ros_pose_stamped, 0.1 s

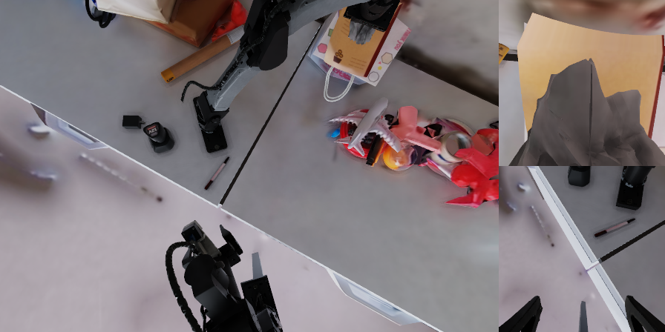R -72 -38 179, -17 62 -77, 97 26 0, 81. L 490 406 216, 32 35 -88, 75 -66 1, 68. Camera 47 3 812, 5 16 -99, 96 -28 0
right_pose: {position: {x: -0.0718, y: -0.0384, z: 0.1786}, orientation: {x: -0.573, y: -0.745, z: -0.208, w: 0.271}}
right_gripper: {position: 0.0807}
left_pose: {position: {x: 0.4901, y: 0.4060, z: 0.2161}, orientation: {x: -0.881, y: -0.403, z: -0.227, w: 0.097}}
left_gripper: {position: 0.0681}

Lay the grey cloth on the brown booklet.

right_gripper: {position: 0.0816}
left_pose: {position: {x: 0.5016, y: 0.4084, z: 0.2089}, orientation: {x: -0.881, y: -0.394, z: -0.243, w: 0.104}}
left_gripper: {position: 0.0639}
